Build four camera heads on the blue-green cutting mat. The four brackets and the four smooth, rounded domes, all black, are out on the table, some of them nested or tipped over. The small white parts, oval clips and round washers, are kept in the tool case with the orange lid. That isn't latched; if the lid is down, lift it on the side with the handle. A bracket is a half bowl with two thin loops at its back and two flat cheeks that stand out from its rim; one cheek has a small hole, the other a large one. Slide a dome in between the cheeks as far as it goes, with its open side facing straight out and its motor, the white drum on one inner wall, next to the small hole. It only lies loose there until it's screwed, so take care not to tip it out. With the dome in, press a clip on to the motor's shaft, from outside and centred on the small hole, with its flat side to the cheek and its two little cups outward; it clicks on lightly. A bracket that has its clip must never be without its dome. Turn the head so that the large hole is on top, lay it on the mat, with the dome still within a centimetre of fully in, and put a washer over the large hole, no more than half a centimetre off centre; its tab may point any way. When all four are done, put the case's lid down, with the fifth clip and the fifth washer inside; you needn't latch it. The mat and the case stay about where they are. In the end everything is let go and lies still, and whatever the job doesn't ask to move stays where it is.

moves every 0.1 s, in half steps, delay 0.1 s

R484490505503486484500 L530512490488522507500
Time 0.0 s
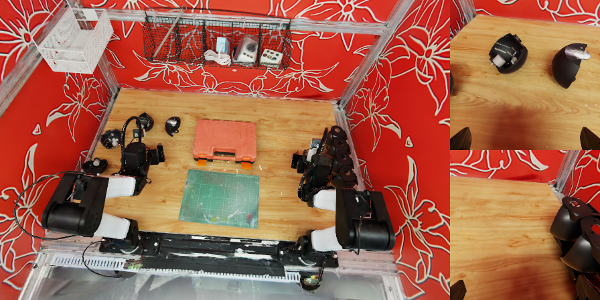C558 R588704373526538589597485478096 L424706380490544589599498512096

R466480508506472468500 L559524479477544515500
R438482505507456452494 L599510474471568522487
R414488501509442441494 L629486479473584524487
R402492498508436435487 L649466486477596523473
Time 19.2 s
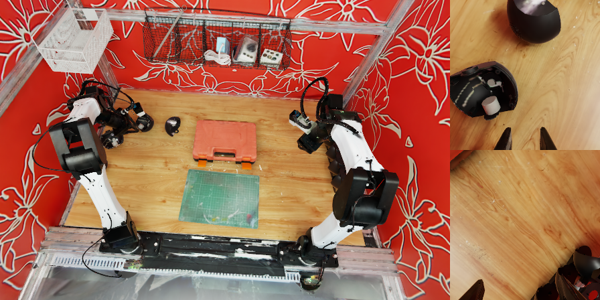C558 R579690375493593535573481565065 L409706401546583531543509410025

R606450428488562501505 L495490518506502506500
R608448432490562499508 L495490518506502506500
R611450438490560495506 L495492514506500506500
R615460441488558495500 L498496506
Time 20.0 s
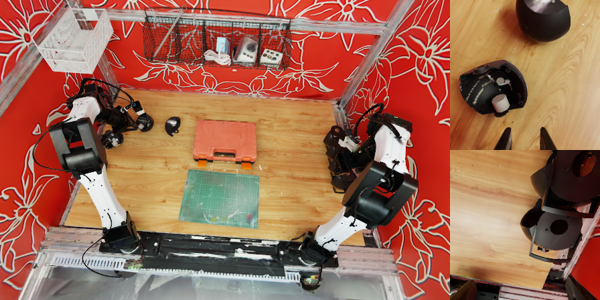C558 R611693343493600496599508509077 L408705403544584533543513410025

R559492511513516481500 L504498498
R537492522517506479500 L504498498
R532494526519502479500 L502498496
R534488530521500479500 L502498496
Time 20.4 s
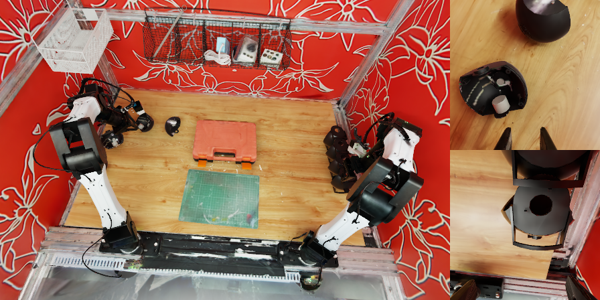C558 R615697338490599490599510499077 L408705403544584533542513410025

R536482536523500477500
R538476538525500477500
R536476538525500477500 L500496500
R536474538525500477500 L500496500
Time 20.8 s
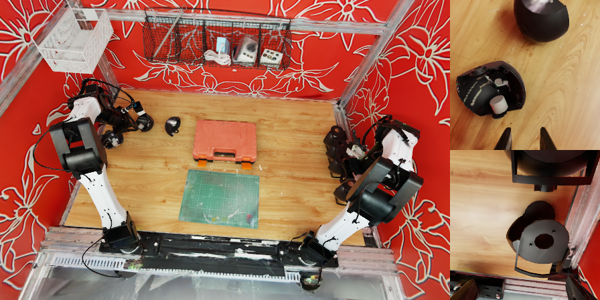C558 R615698338490599489599510499077 L408705402544584532542512410025

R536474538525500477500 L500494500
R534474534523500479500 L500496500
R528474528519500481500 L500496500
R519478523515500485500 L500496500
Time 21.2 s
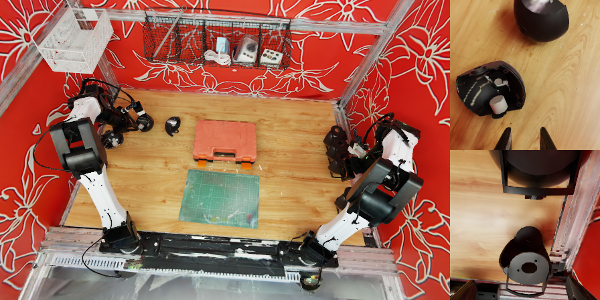C558 R617697340494600494600505499077 L408705402544584532542512410025

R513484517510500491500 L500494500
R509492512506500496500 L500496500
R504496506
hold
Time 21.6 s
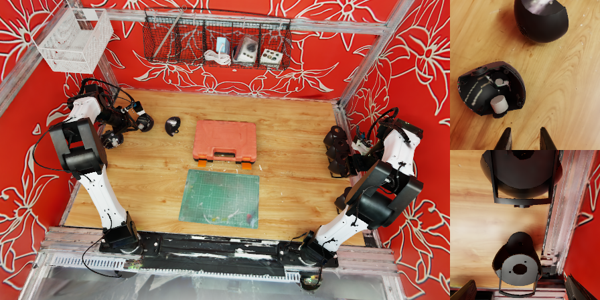C558 R620695342500600499600500499077 L408705402544584533542513410025

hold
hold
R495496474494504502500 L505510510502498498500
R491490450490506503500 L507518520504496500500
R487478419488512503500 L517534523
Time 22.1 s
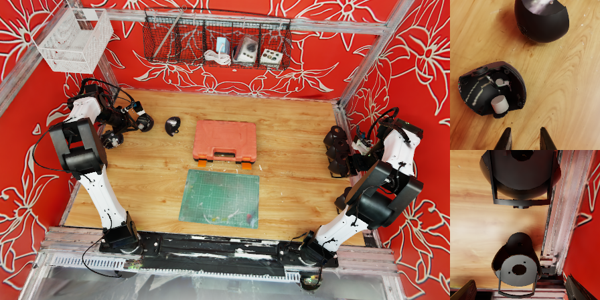C558 R620694342500600499600500499077 L408705403544584533542514411025

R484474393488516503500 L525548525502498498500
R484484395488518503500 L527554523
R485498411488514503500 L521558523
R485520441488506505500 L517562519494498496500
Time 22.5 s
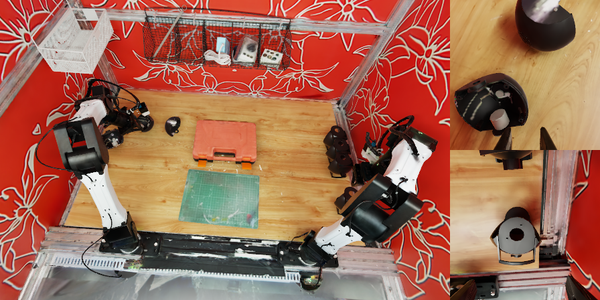C558 R620689329502600498599497488077 L412708405544582536542517411025

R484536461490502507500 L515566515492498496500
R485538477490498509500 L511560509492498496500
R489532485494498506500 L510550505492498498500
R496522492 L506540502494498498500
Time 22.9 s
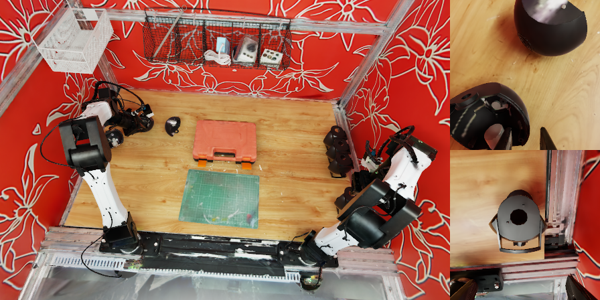C558 R618692323500600494599499485077 L415713407544582536542516411025

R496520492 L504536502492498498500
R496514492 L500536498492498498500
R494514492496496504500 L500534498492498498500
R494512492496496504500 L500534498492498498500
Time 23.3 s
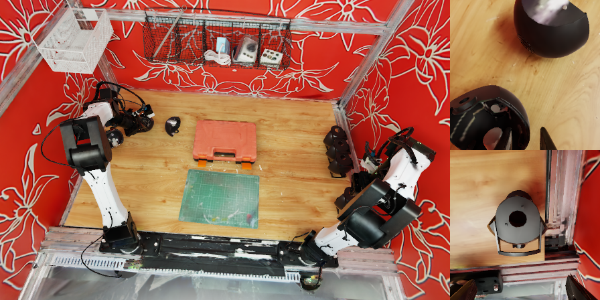C558 R619693323500600494599499485077 L415714408544582536542516411025

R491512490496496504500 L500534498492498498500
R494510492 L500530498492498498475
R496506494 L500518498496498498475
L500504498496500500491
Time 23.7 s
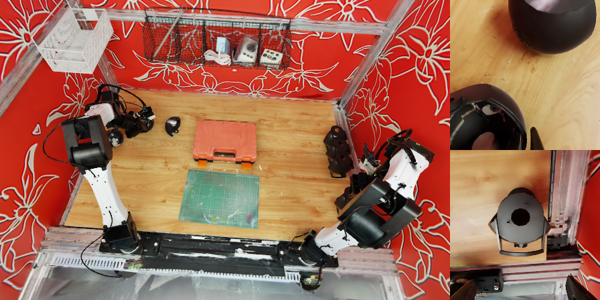C558 R618694322499600493599500486077 L415717407545583534543513410008

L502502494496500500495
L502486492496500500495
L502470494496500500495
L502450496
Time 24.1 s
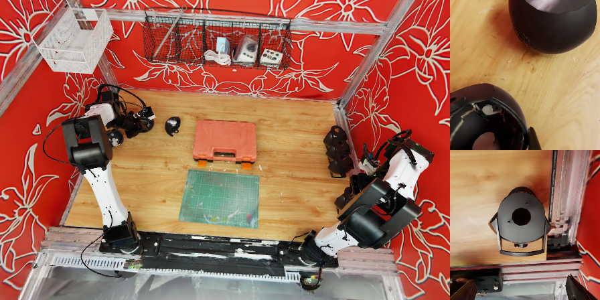C558 R618695322499600493599500487077 L415717407545583533543513410005

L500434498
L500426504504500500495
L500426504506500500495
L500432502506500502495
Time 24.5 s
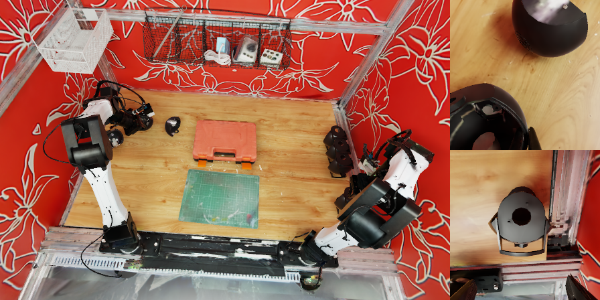C558 R618695322499600493599500487077 L415714407545584531543510410005

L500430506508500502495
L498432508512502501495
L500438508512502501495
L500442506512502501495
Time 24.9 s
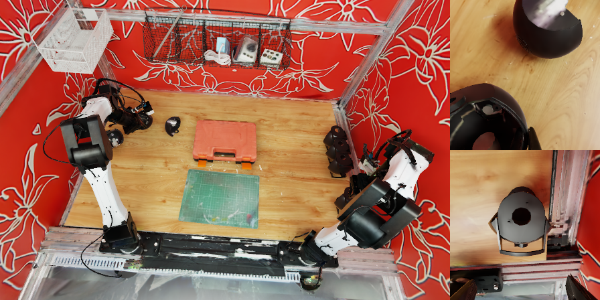C558 R618695322499600493599500487077 L415711407545584530544508410005

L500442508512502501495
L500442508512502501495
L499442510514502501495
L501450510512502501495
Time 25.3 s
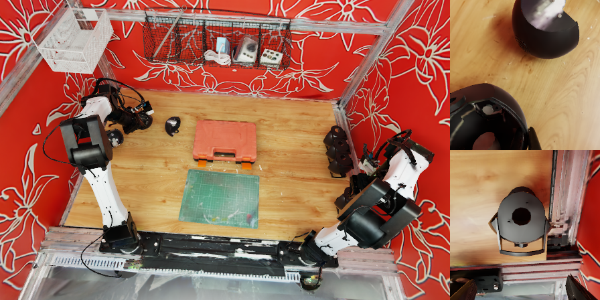C558 R618695322499600493599500487077 L415710407545584530544509410005

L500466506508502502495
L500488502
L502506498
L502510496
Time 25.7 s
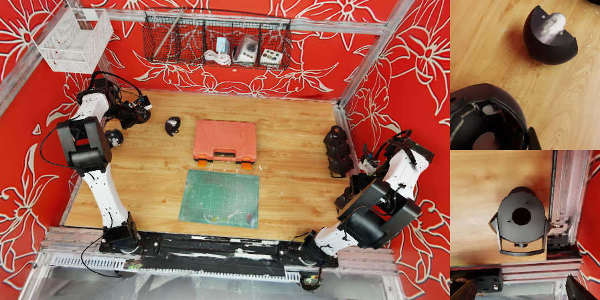C558 R618695322499600493599500487077 L415703408544583534543514411005

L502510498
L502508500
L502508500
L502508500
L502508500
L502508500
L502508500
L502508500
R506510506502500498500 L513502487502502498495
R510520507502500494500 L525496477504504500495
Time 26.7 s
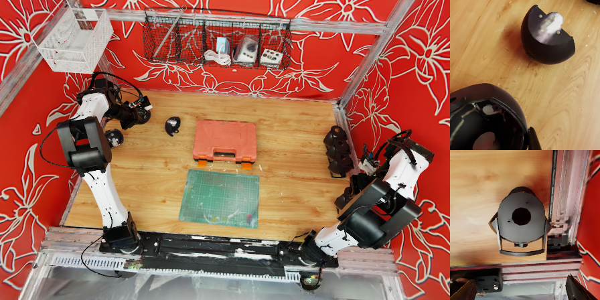C558 R618695322499600493599500487077 L415703408544583533543513411005

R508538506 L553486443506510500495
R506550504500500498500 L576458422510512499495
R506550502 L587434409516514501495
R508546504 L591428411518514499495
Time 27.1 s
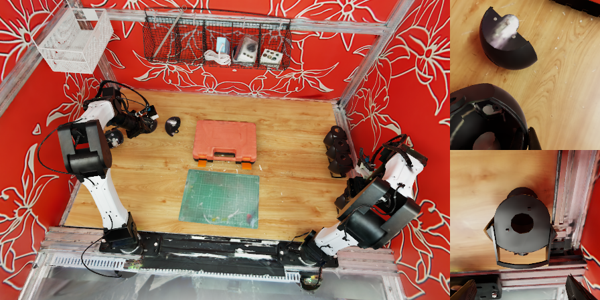C558 R617701321499600492599500487077 L424706396547584528538509408005

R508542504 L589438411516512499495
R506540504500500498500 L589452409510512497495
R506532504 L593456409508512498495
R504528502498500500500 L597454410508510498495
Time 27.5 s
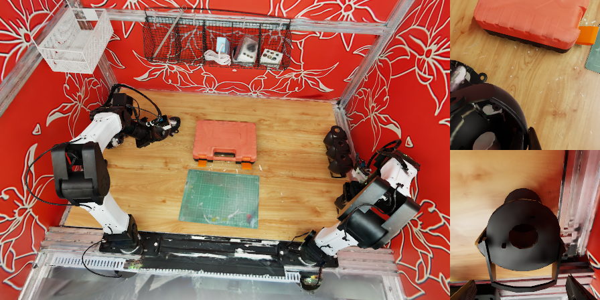C558 R617707321499600492599500486077 L440697380550582527527515405005

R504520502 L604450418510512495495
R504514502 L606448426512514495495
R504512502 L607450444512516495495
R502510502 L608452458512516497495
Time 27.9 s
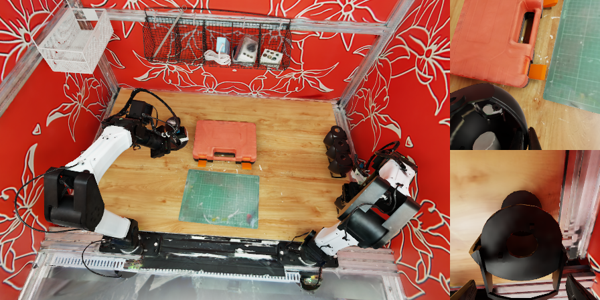C558 R617709321500600493599499487077 L460689365557579523513519403005

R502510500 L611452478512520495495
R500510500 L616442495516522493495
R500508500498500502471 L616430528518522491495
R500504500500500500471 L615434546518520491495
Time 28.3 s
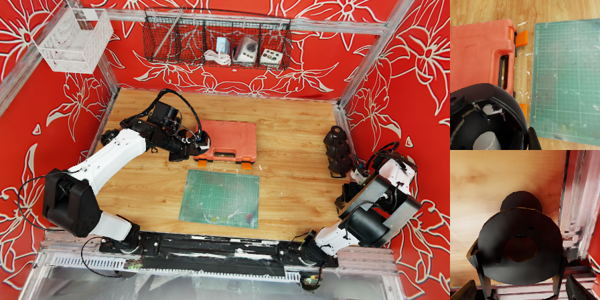C558 R618710321499600492599500487071 L480682357563576515496522403005

R498502498498500502484 L599448555516514491495
R496500496498500502491 L583460551514510491495
R492494492496500504491 L560480537510504493495
R487486491494500506491 L546494527508502496495
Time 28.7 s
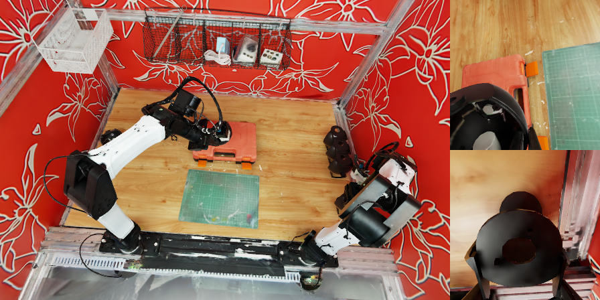C558 R618710321499600492599500486059 L496676363567574511486527405005

R487466491496500506490 L531502518506498496495
R487446491496500506490 L523500517506496496495
R490430509504496506490 L517494519508496496495
R487424521512492505490 L511492519506496496495
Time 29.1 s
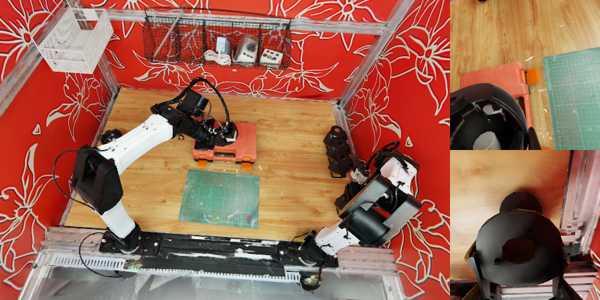C558 R617706320497599490599502486059 L500678364567573509484527405005

R456434541523476513490 L507494518506494498495
R425446558531460520490 L507494518506494498495
R388460578540442526490 L507492516506494498495
R369468594544432530490 L505492516506494498495
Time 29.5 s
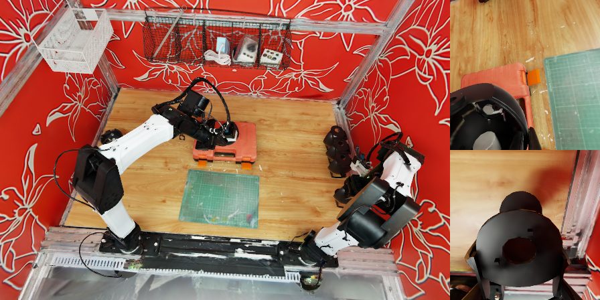C558 R612699326493600497600507497058 L501678364568573510484528405005

R359472598548428533490 L503494516506496498495
R355480596548426535490 L501496512
R355482596550426537490 L501498510
R353478598552426537490 L498500506
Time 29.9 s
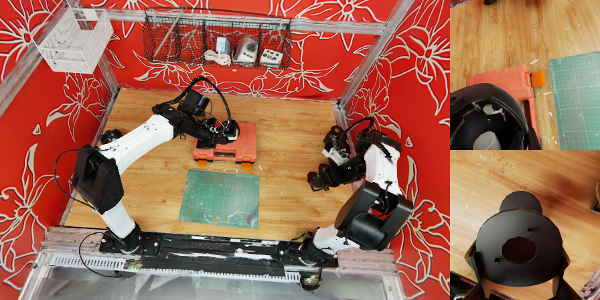C558 R592697339477597510592518535058 L502678365569572512485530406005

R353478598552424537490
R353480598550424539490
R355480596548424539490
R357472598550424541490
